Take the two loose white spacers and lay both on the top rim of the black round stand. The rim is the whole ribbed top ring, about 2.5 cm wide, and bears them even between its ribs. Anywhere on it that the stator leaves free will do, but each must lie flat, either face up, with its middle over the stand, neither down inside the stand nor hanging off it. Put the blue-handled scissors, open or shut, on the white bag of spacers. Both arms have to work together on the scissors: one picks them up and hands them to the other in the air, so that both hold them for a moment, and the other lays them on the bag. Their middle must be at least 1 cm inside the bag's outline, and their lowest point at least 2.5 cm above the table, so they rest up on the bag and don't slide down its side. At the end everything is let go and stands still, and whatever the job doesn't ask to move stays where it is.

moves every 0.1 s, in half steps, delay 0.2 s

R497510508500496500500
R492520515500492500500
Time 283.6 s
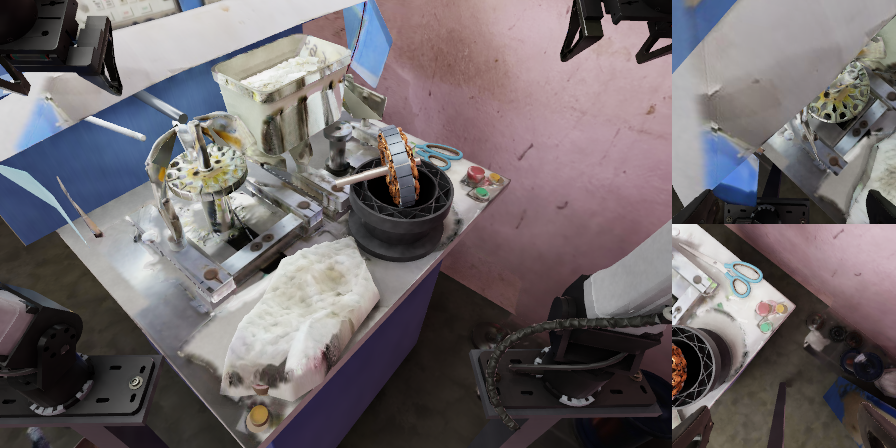C545 R583553372500588547600501499094 L427552347497589546600501504093

R484538528502482500500
R479552542502474500500
R469560553504466500480
R464562562508462501480
R464556562510462501489
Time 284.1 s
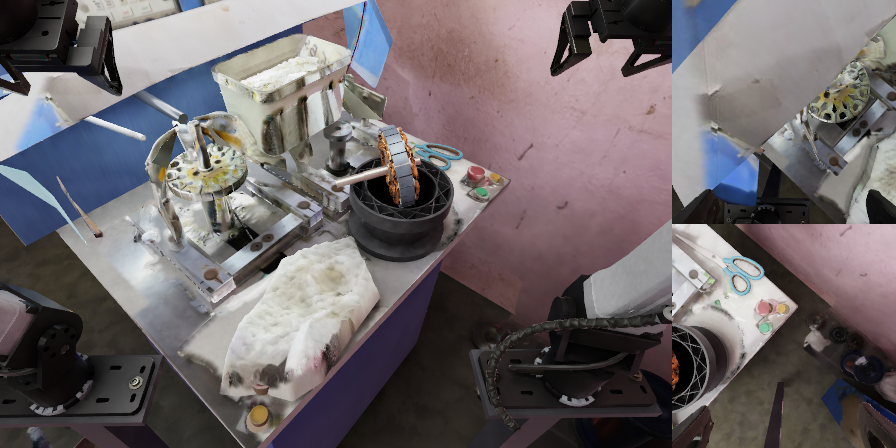C545 R582562376497589545600501507085 L427552347497589546600501504093

R464554564512460501484
R462554566512460501484
R460558566510458503491
R468538548510468503500
R468538546510468503484
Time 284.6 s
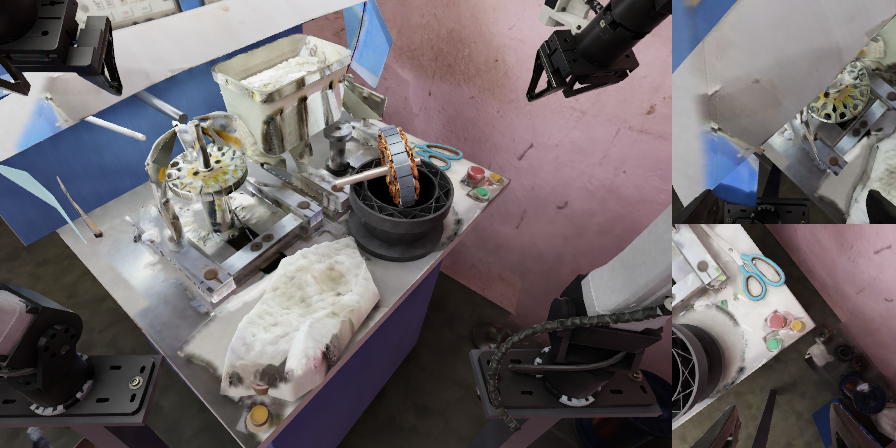C545 R577575387487588545596501527059 L427552347497589546600501504093

R464542548510464503485
R459558555508460503492
R465548542503468504500
R465548542505468505492
R462544546507466505492
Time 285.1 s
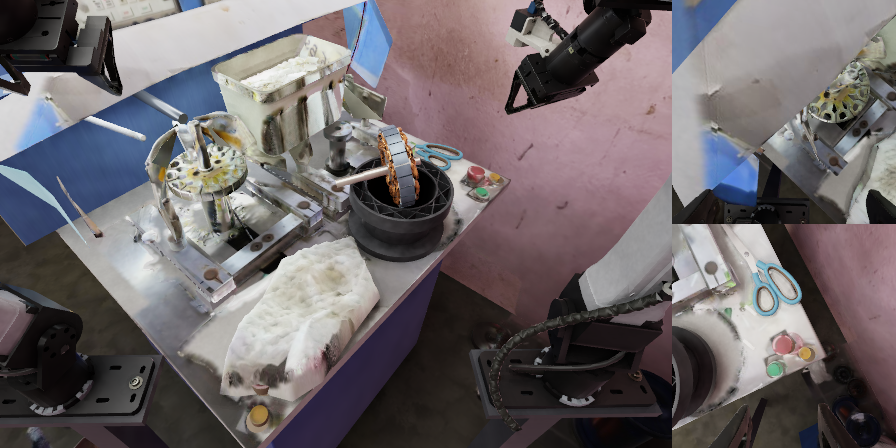C545 R573586396479588543590501543044 L427552347497589546600501504093

R457558553507460505500
R463548538505468505500
R463544538505468505500
R462540544509466505500
R457554553507460507500
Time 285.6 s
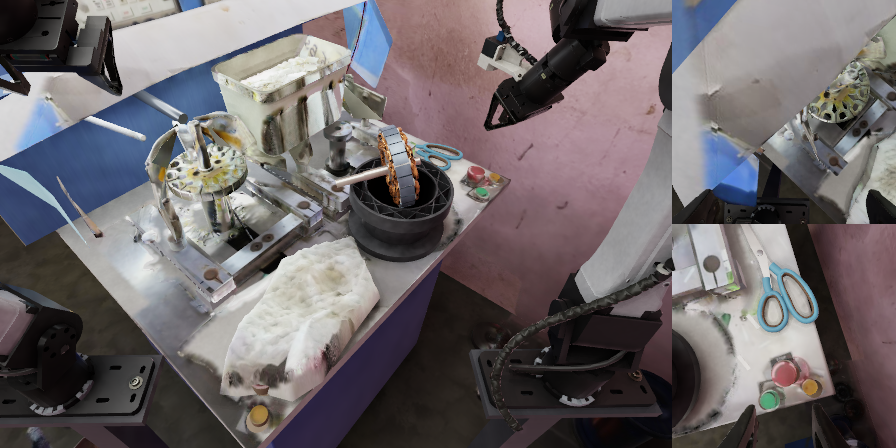C545 R570596404471587541582500557036 L427552347497589546600501504093

R465540542505468507500
R462532546507468507500
R462528546509466505500
R459534551509464507500
R464532534505470507500
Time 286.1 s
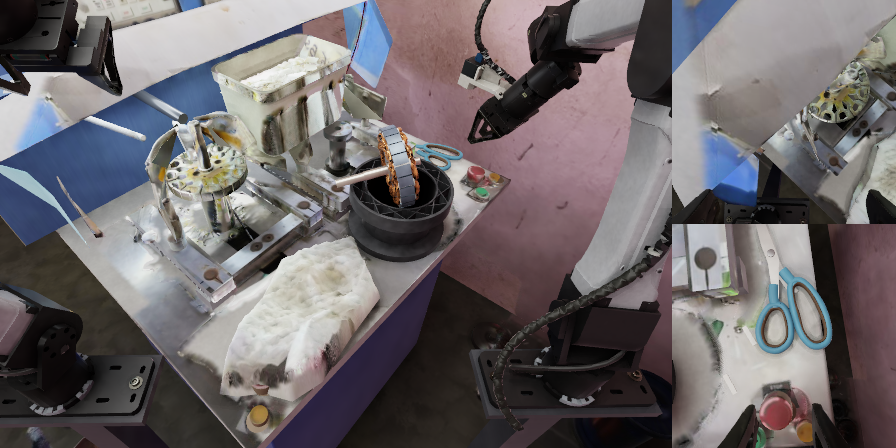C545 R566607413464586536571501570036 L427552347497589546600501504093

R467528524505474507500
R469518522505476507500
R471516525505478507500
R471518521503480506500
R474516513501482506500
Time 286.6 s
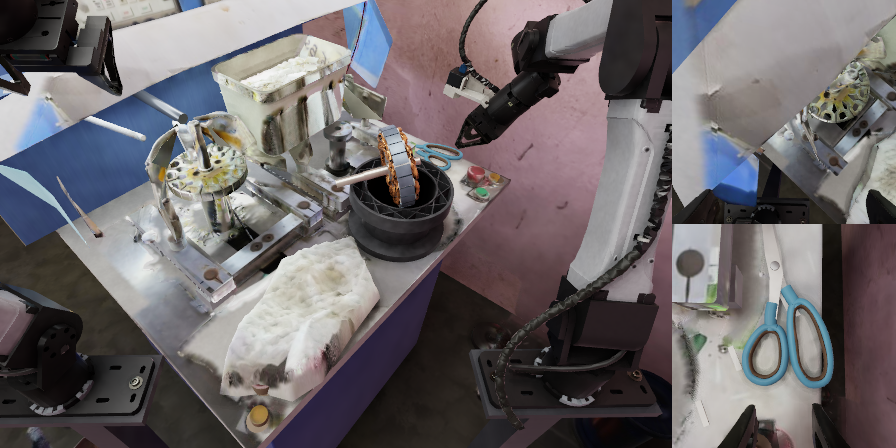C545 R563615419459585533561499579036 L427552347497589546600501504093

R475508507501486508500
R477506505501486508500
R477508505501486508500
R477510507501486508500
R477514507501488506500
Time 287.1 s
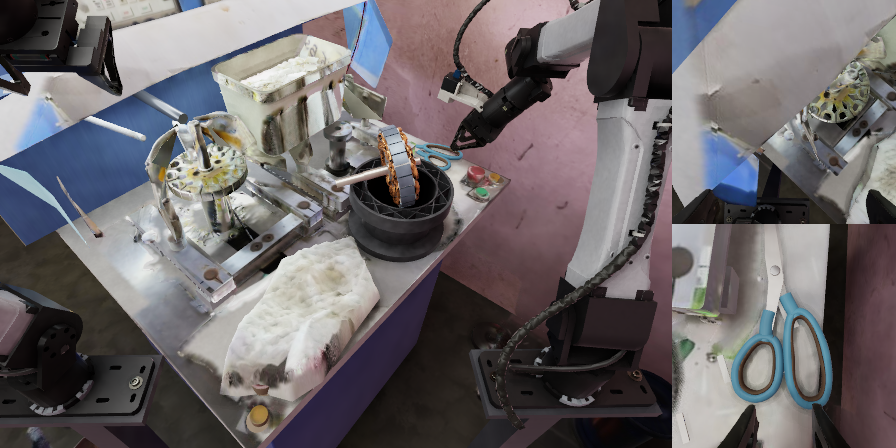C545 R561618421457585531557499582036 L427552347497589546600501504093

R479510503501488506500
R479504503499490506500
R480500502499492508500
R480498500499494508500
R480500496497494508500
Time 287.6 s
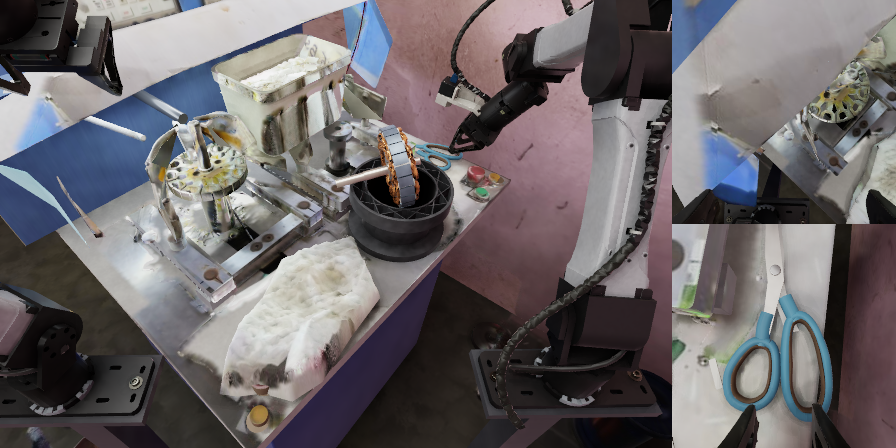C545 R561620423456584531554498584036 L427552347497589546600501504093

R480500496497494506500
R480500496497494506500
R480500496497494506500
R482500496497494506500
R482500496497494506500
R485500494497494506500
R487500494497496506500
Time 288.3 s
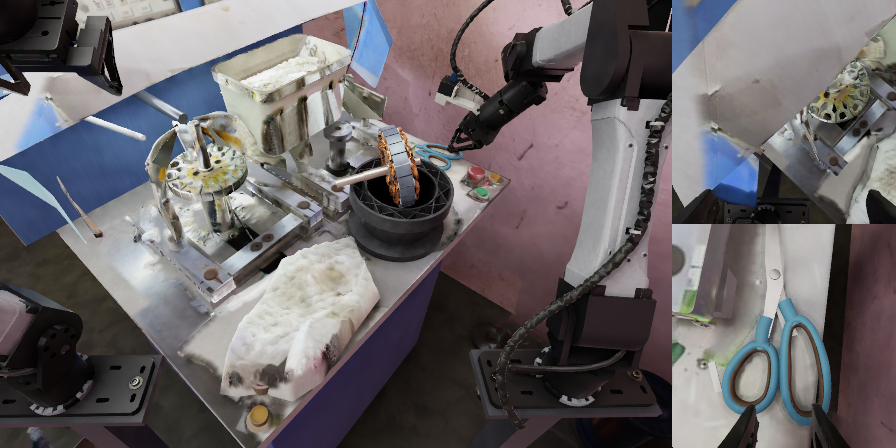C545 R560620423455584531553498585036 L427552347497589546600501504093

R487500494497496506500
R489500495497496506500
R489502495497496506500
R489502495497496506500
R489502495495496505500
R489502495496496503500
R489502495498496504500
R489502495498496504500
R489502493496496503500
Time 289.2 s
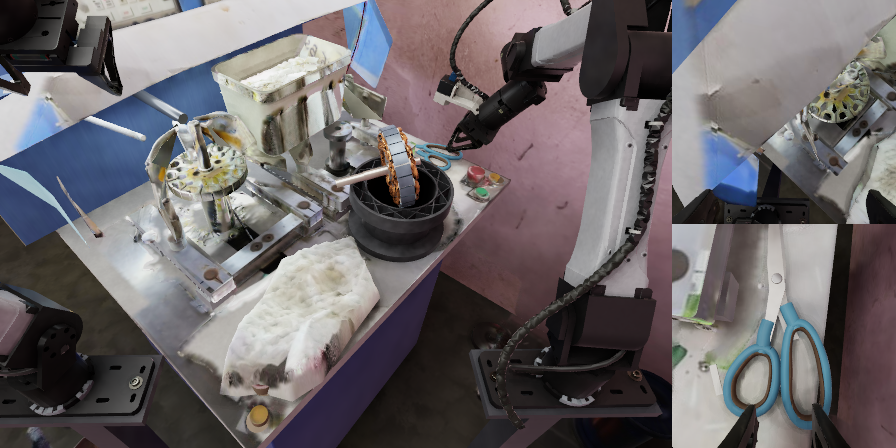C545 R560620423454583531553498585036 L427552347497589546600501504093

R489502493496496503500
R489502493496496503500
R489502493496496503500
R489502495496498503500
R491500495
R493500495
R496500498
R496500498
R496500498
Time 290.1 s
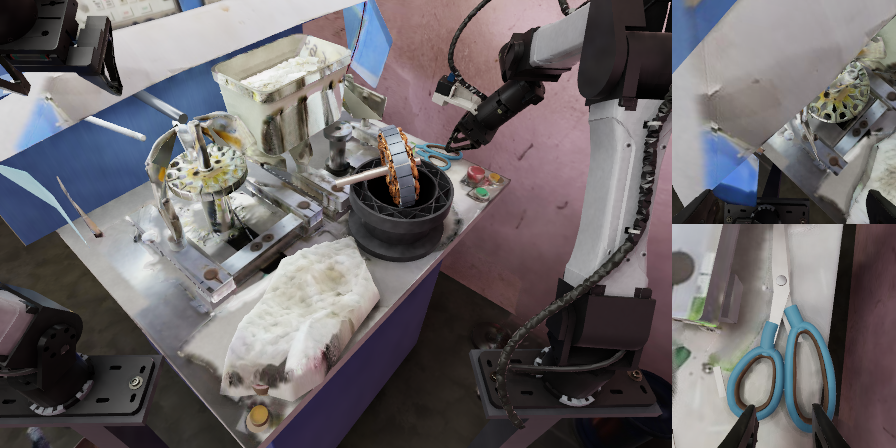C545 R559620423454584530552499585036 L427552347497589546600501504093

R490506501500498504500
R484510502499498506500
R481516504499496506500
R479520507
R480522512
R482518514
R486510512
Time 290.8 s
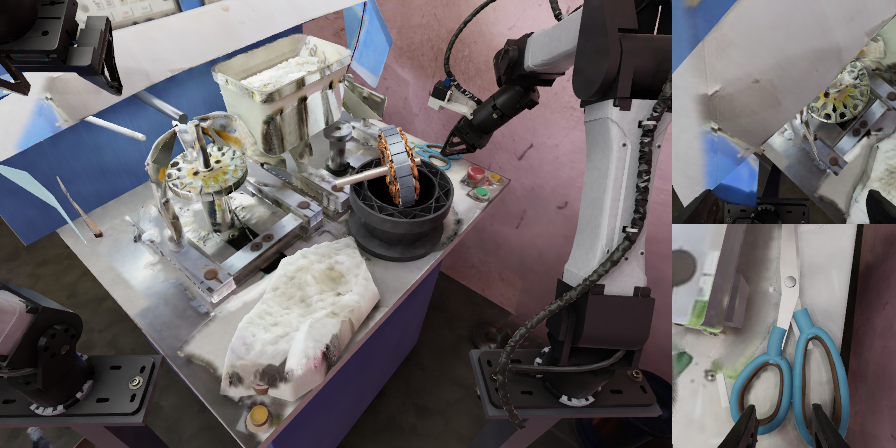C545 R556623423452583527550501586036 L427552347497589546600501504093

R491508511
R495510511
R495514509
R495518505
R496518503
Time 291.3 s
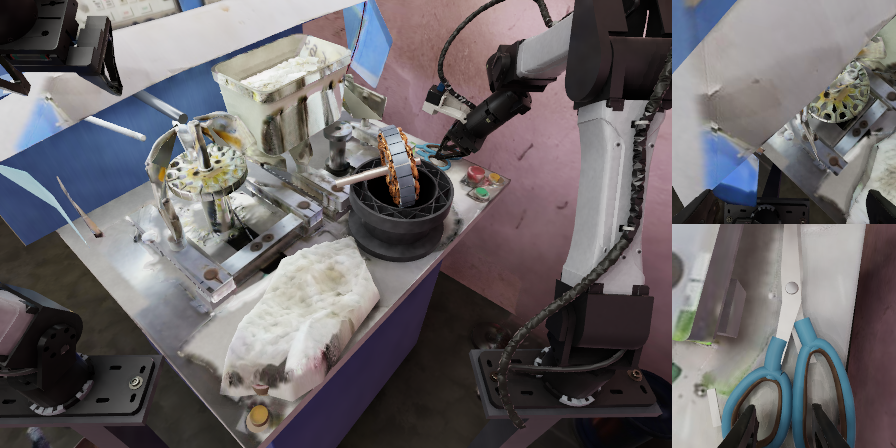C545 R555626424451583528549500587036 L427552347497589546600501504093

R496518501
R496514500
R496512498
R495512493
R495512493496502503500
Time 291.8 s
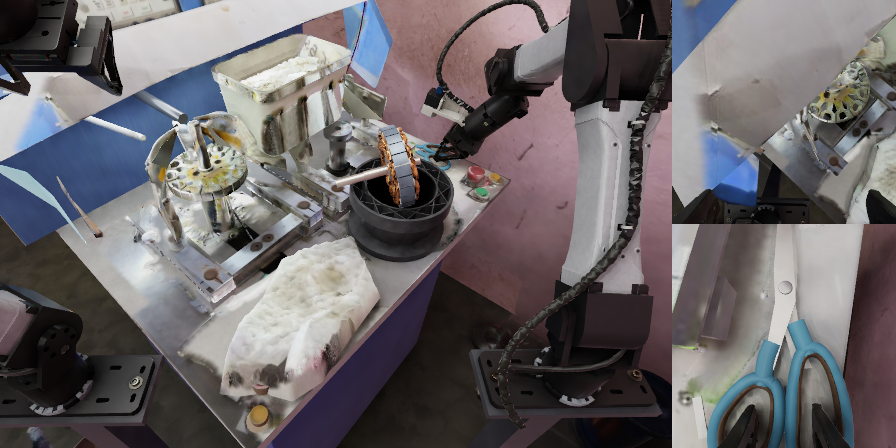C545 R555627426452582529549498587036 L427552347497589546600501504093

R495512493496502503500
R497512492496502503500
R497510492
R497508494
R497508494
R497508494
R497510494
R497508494
R497508494
R497508494
R497508494
R497508494
R499508494
R499508494
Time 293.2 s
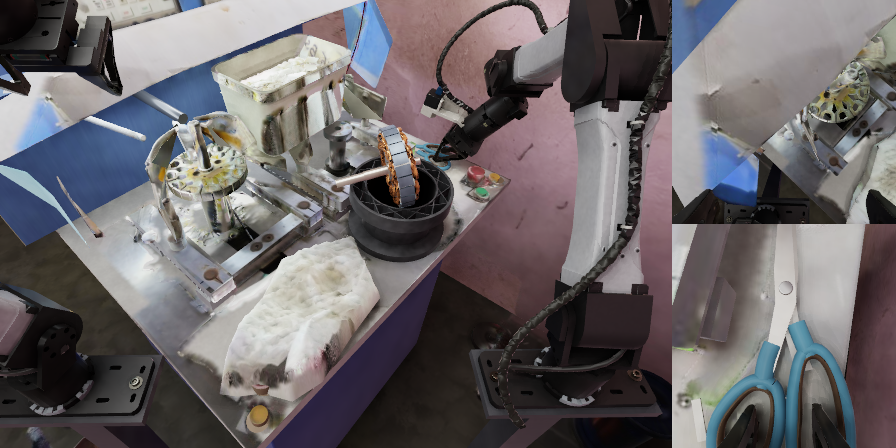C545 R555628426451582529549499587036 L427552347497589546600501504093

R501508494
R501508494
R501508494
R501508494
R501508494
R501508494
R503506494
R503506494
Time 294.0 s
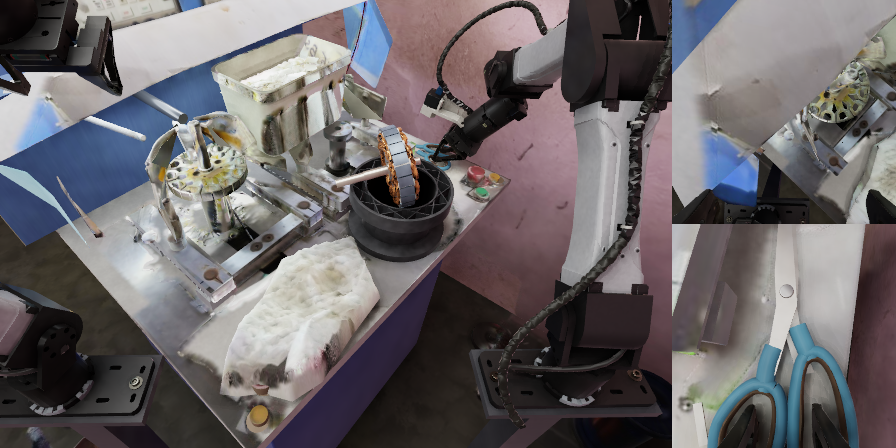C545 R554628426450581529550500587036 L427552347497589546600501504093

R503506494
R503506494
R503506494
R503506494
R505506495
R505506495
R505506495
R505506495
R505506495
R505506495
R505506495
R505506495
R505506495
R505506495
R505506495
R503506494496500498491
R505506495496500498491
R505506495496500498482
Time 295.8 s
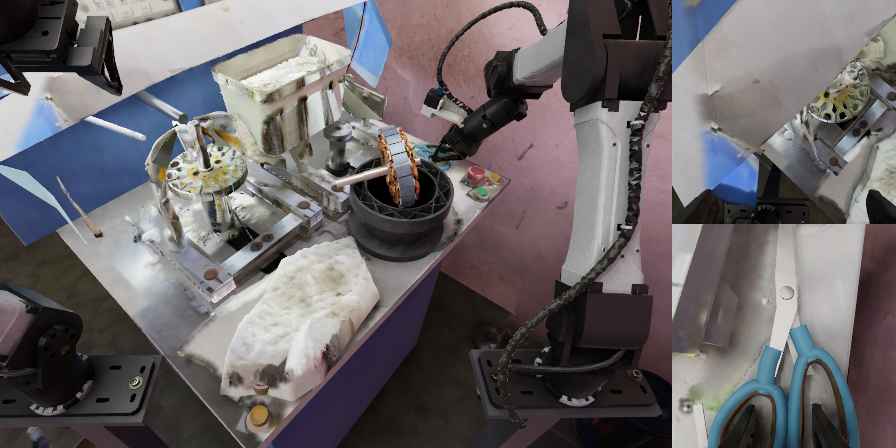C545 R554628426449581529550500587033 L427552347497589546600501504093

R505506495497500496482
R504506497497500496485
R504506497497500496487
R504506497497500496492
R504506497497500496492
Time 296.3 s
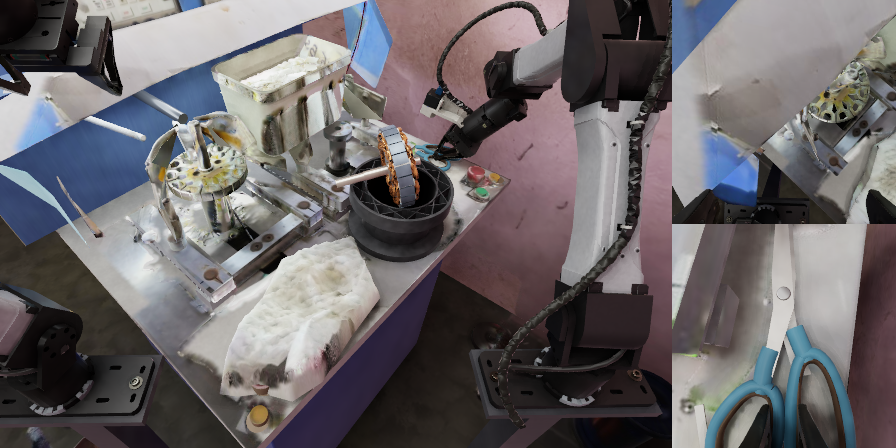C545 R554628426449581529550500587019 L427552347497589546600501504093

R504506497497500496492
R504506497
R504506497
R504506497
R504506497
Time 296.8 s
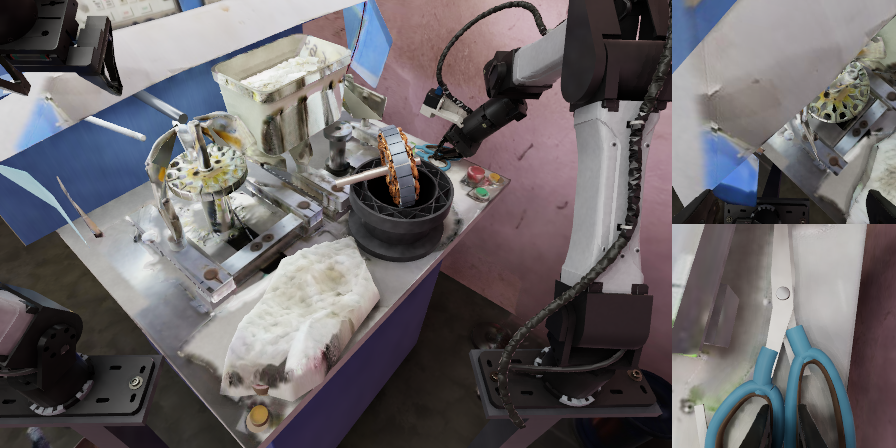C545 R554628426449581529550500587019 L427552347497589546600501504093

R504504497
R502504496
R502504496
R502504496
R503504494
R502504496
R502504496
R503504494
R502504496
R502504496
R502504496
R503504494
R502504496
R502504496
R502504496
R502504496
R502504496
R503504494
R502504496
R502504496
R503494494 L500500500500500500489
R505486495 L500500500500500500489
R507476495 L500500500500500500483
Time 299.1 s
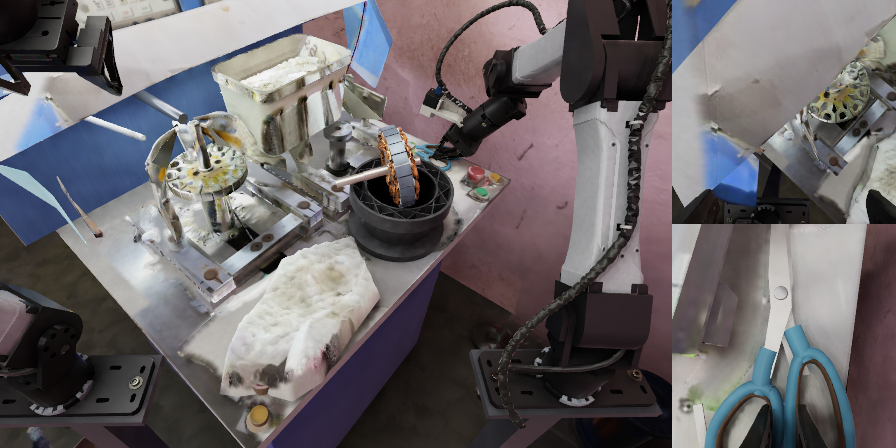C545 R554628426450582529549500587019 L427552347497589546600501504088

R508468497 L500500500500500500489
R510460497 L500496500500500500484
R512452503 L500492500500500500489
R518442504508502501490 L506488497502502500483
R524432505512504501490 L513484490504504500489
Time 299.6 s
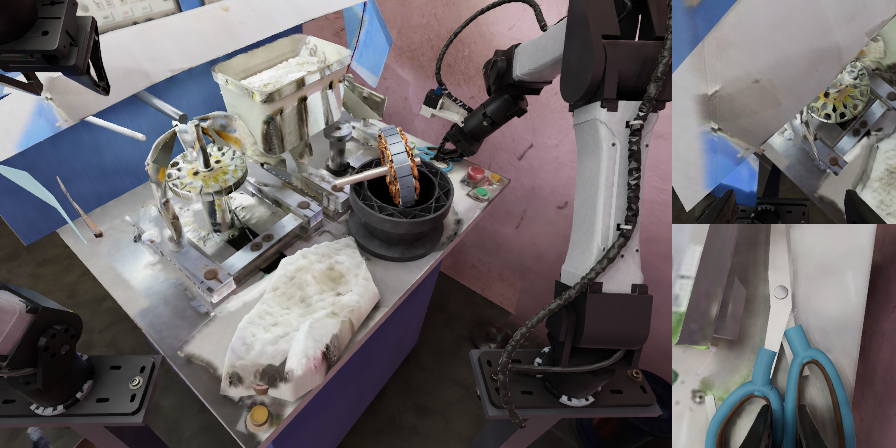C545 R554627423451584524549504587019 L427552347497589546600501504062

R536418500514506502490 L523484481504508500484
R545406496516510502490 L523482477506510501489
R555388493520512500490 L525490475508512501494
R557372495524514503490 L526498473510514501500
R543374507528510503490 L517502478510510501500
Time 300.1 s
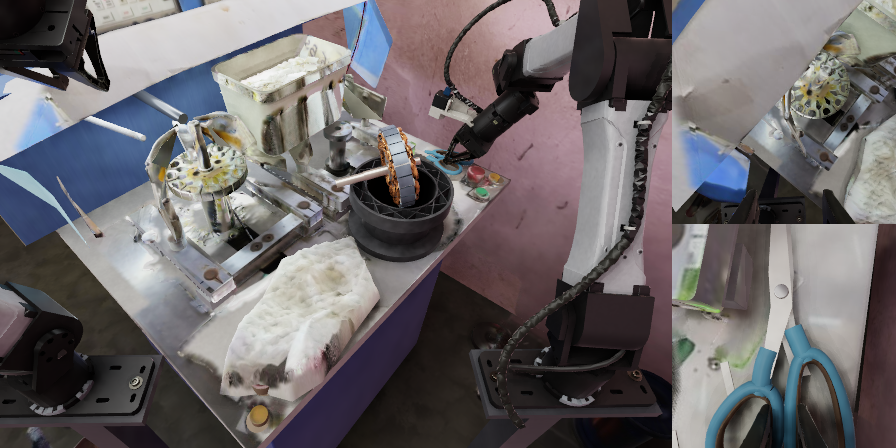C545 R561625417453586520554509584018 L434549344503588548600500494040

R537368509530510506490 L512510485508508501500
R534368502528508505490 L513512494508510501500
R535362492528510505490 L519514494508514499500
R528378501528508505490 L514508498508510499500
R513376492528504505490 L514508498508512499500
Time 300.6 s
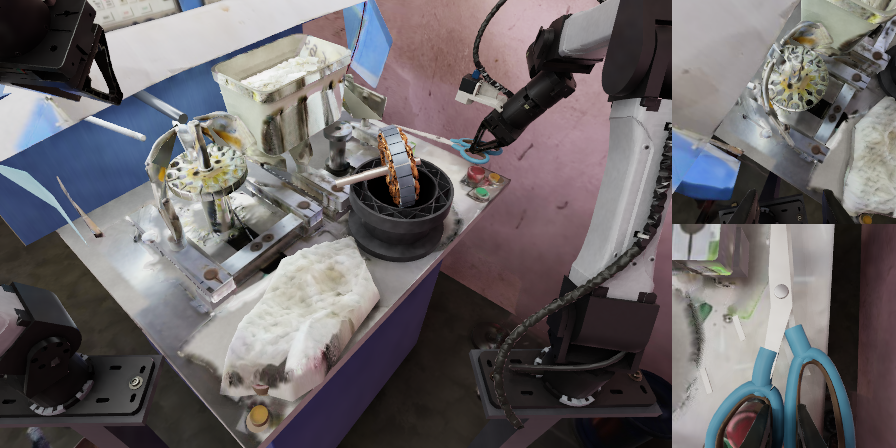C545 R570613413456587524561508579018 L438551340509586550598501482040

R497376479526500505490 L516510498510514499500
R490368467526500505490 L523514495510518499500
R491380479528498503490 L516508498508514501500
R487382476528498503490 L518506500510514499500
R486388470526496505490 L518510500510516499500
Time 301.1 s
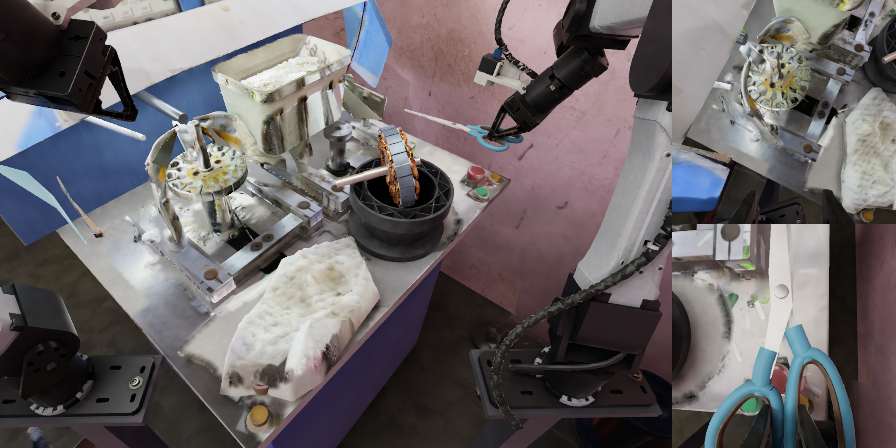C545 R572600405457587526563508577018 L442554337516584552596499471040

R481384457526496505490 L523514497510520499500
R483392472528496505490 L516508498510516499500
R482390470528496505490 L520508498510516499500
R478390465526496505490 L523512497508518499500
R475384457526496505490 L525516495510520497500
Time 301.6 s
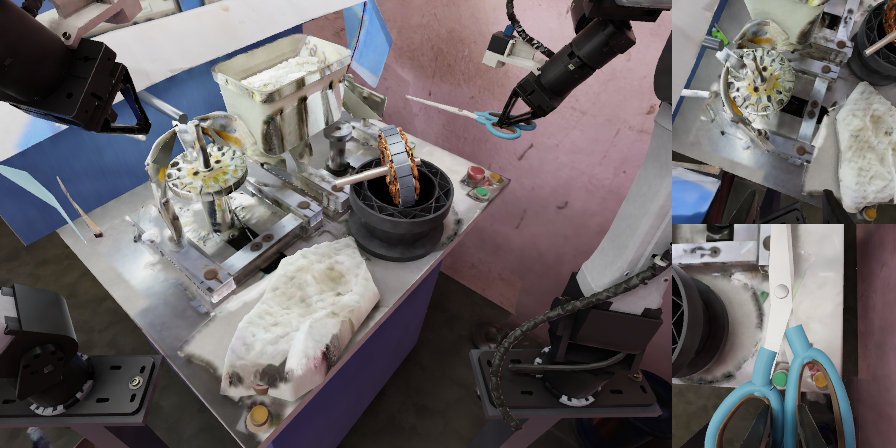C545 R570589397458587526562507578018 L445556336522582553592500462040

R478394467528496505490 L520512498508516497500
R476394465528494505490 L522510499508518497500
R471396460526492505490 L527512497508518497500
R464390451528490505490 L531518494509524495500
R468396466530490506490 L525514493506518497500
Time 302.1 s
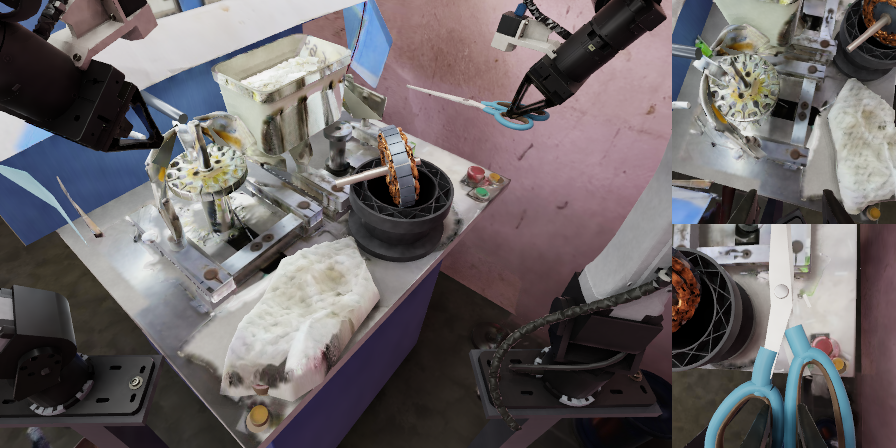C545 R568580386457587524562509578018 L449559335528580553588500452040

R458402463532482506490 L527510495507520495500
R449412455529474508490 L531510494507522493500
R436418444527468509490 L533518490507524493500
R449424459529474510490 L527512491505520495500
R445424457531472510490 L529510492507522495500
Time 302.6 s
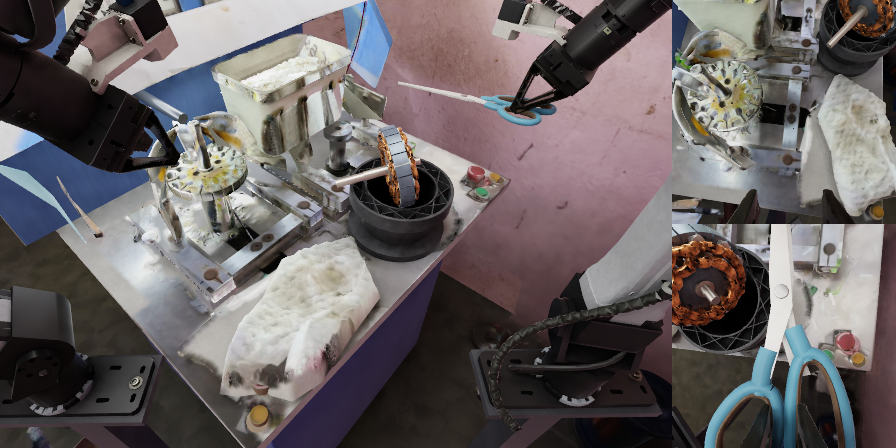C545 R562572376456587520554509584018 L452563333535578551582501442040

R439428452533468512490 L531510492507524493500
R432430447533464512490 L533518490507526493500
R427430439535462512490 L538518489507528493500
R426436434535460512490 L542516487507530491500
R431442439533464514490 L542512487507528489500
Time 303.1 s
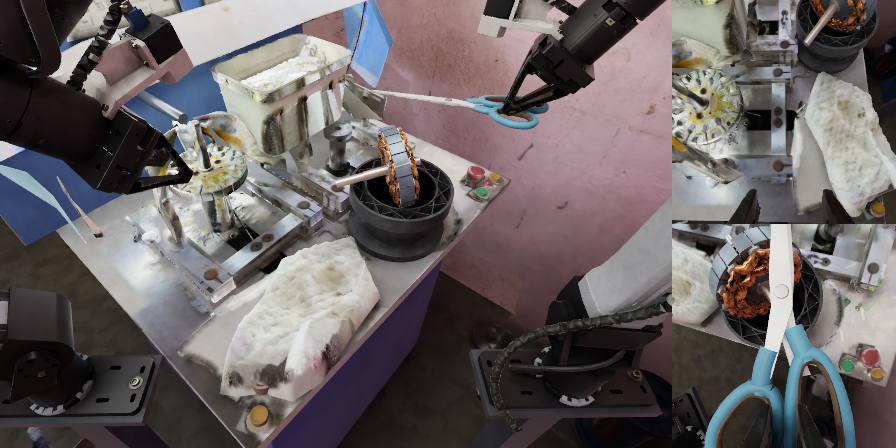C545 R554567366454587515537504593018 L456567331544576549574501433040

R431444437530464516490 L540512487507528489500
R431446437528464516490 L542508487507528489500
R431448439528464518490 L540506487507528489500
R427462439522468519490 L542506487507530489500
R425476440518470518490 L540508485507530489500
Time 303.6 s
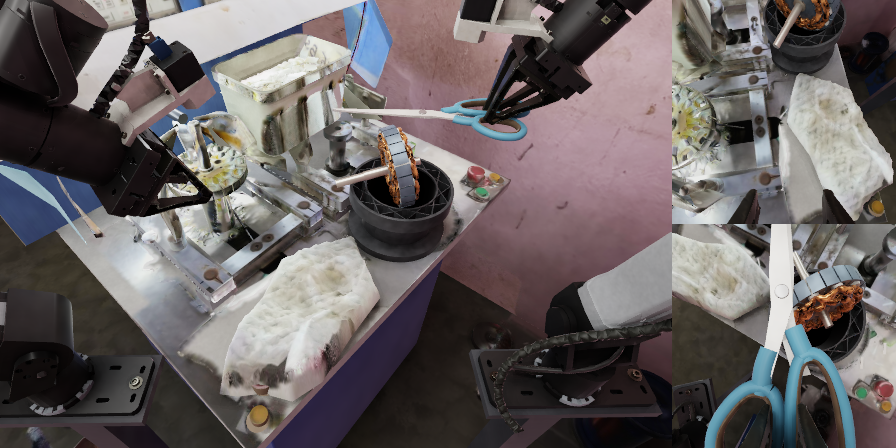C545 R542562353451587508513498599018 L462571330552573544563501423040

R421486442512472520490 L540508485505530489500
R423498458509480521490 L540506485506530487500
R427512473507488521490 L540506487506530487500
R426520481507492521490 L540506487506530487500
R438502494511498524490 L531500490505522489500
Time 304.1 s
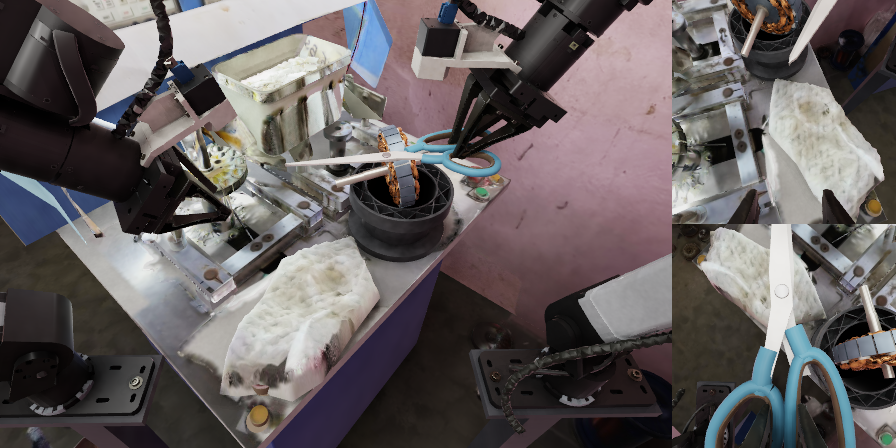C545 R530568339451587492492504600018 L467575327561571535550500413040

R436502498515498526490 L531498490506522487500
R432506498517498526490 L533500490506524487500
R427514491517494526490 L534506488505524489500
R436498500517498526490 L529502492505520489500
R440488509519500529490 L527498491505518489500
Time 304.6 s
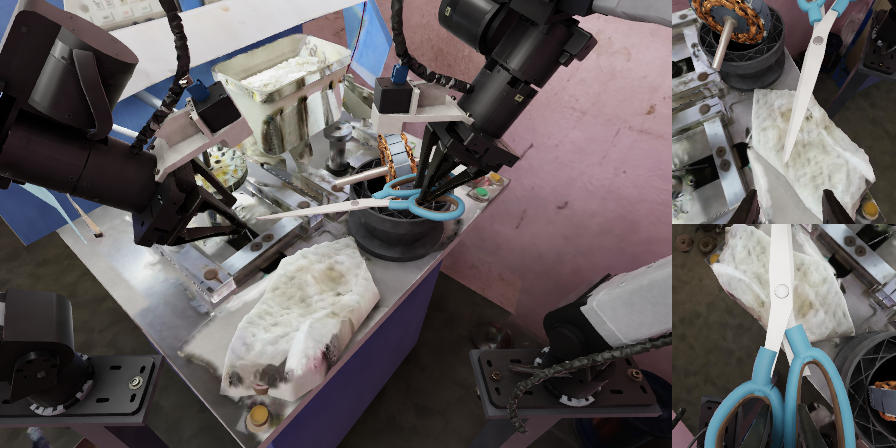C545 R521580333455588484485510598018 L472577325568568528539500408040

R442482511518502530490 L525500491503518490500
R445486505516500530490 L523500493503516490500
R449484506514500530490 L523502495503516492500
R453476508516500530490 L519502496503514492500
R456468511516500530490 L516500498503510494500
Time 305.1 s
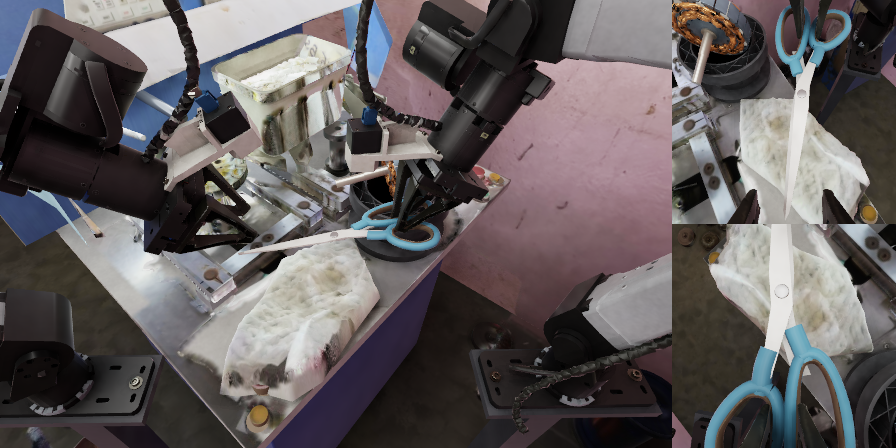C545 R516586331455588484483509598018 L475578324572565523531500405040

R458466511514500530490 L515500496503510494500
R461468509514500530490 L515498496501510494500
R461470507515498528490 L515500496501510494500
R461472505513498528490 L515502496501510494500
R461468507513498528490 L513502496501508494500
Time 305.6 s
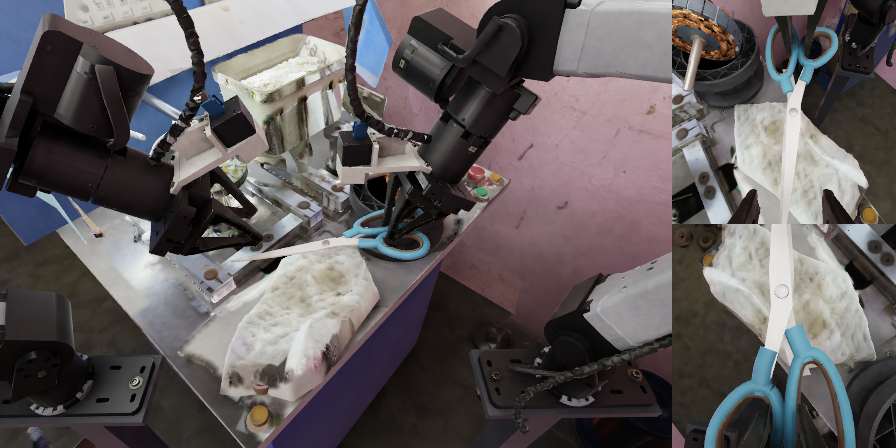C545 R514589331455588485482508598018 L476578323574565520527500404040

R465464510513500528490 L510500497503508494500
R466462512513500528490 L508498499503506494500
R467460510513500528490 L508498499503504494500
R469460510511500528490 L508498501500504496500
R469460510511500528490 L506498501
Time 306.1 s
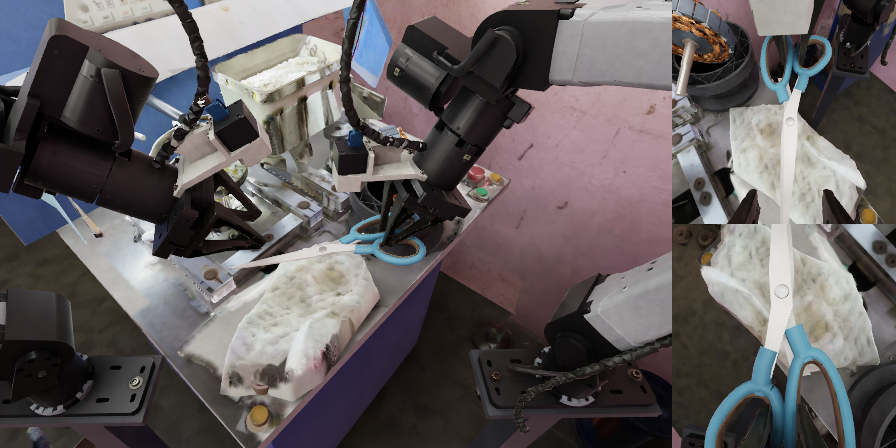C545 R514590330454588485482507598018 L477579323574564519525500403040

R469460508511500528490 L506498501500504496500
R469460508511500528490 L506496499501504494500
R469460508511500528490 L506496499501504494500
R469458510511500528490 L506496499502504496500
R469458510511500528490 L506498501
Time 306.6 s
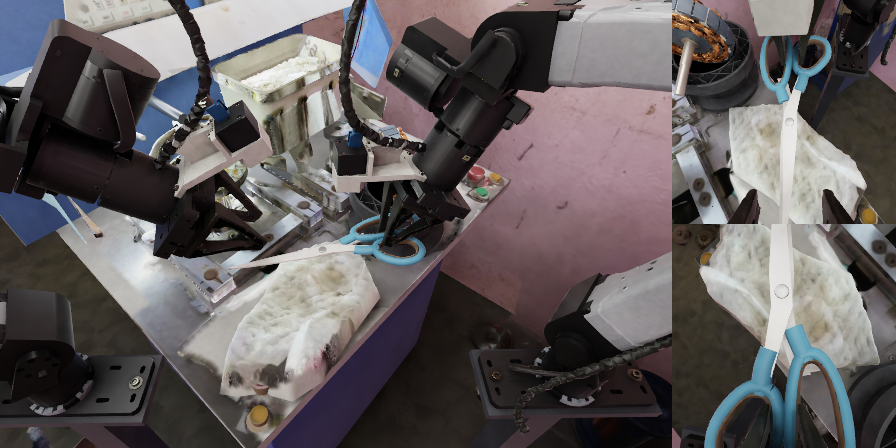C545 R514590330455588486482507598018 L477579323575564518524499403040

R471460508511498526490 L506498501
R473462507509498525490 L506496501
R473464505509498523490 L506496501
R473464505507498523490 L506496501
R473464505507498523490 L506496501
R473464505507498523490 L506496501
R473464505507498523490 L506498501
R473464505507498523490 L504500500
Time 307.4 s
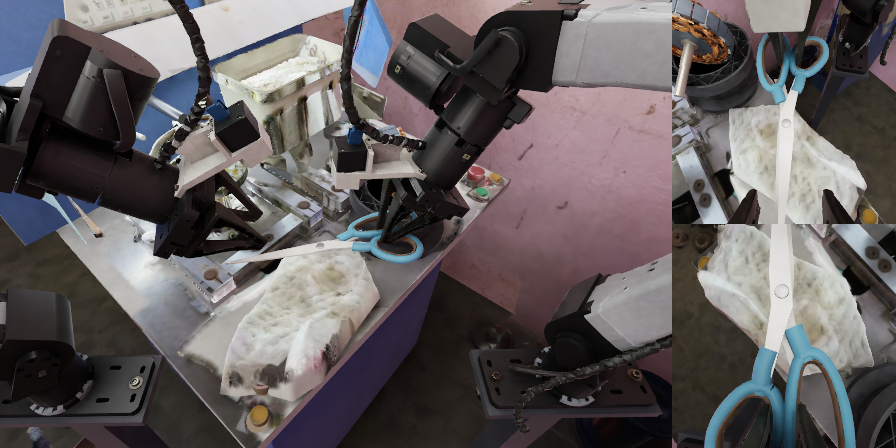C545 R513590331453587487482505598018 L477579323575564518524500403040

R477468505507498521490
R481476504504498517490
R488486502503500510490
R492492503
R494494503
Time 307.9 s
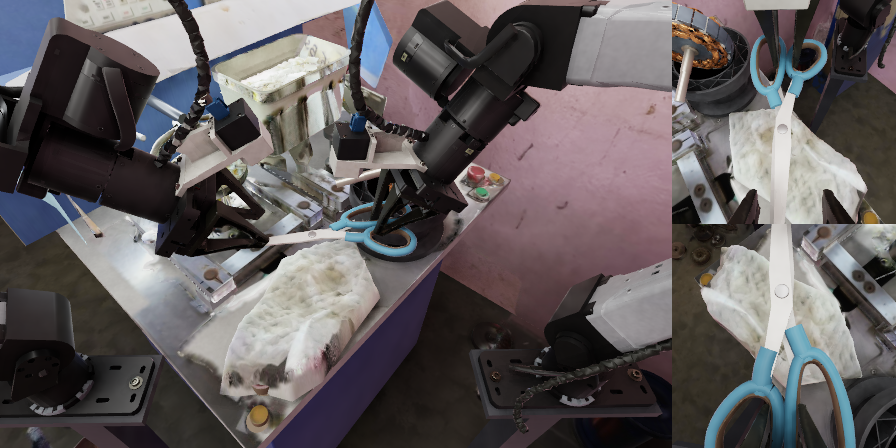C545 R510586331446583489481501598018 L478579323576563518523500403040

R496494501
R496494501
R496496501
R496496501 L506504503
R496496501 L509512507500504500500
R496496501 L515518512500506500500
R496496501 L518520514500508498500
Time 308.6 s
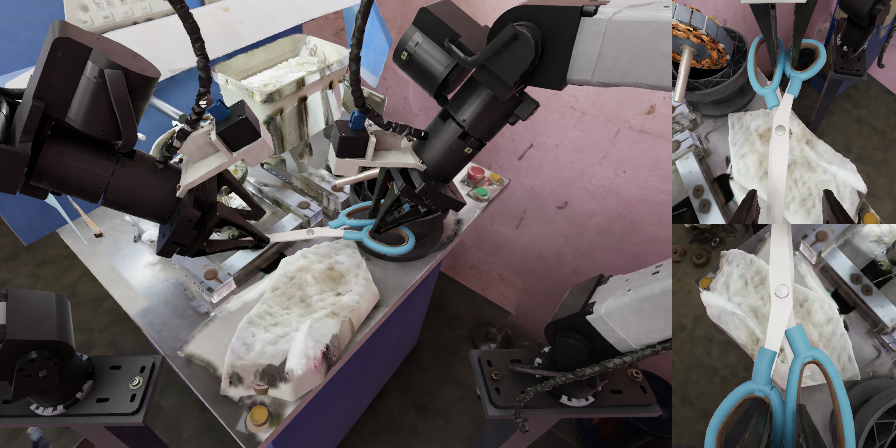C545 R510586332445583490482500598018 L479580323576563518523500403040

R498496502 L517510508500508498500
R498496500 L515506506500508496500
L514506502502506496500
L514508502502506496500
L512508501
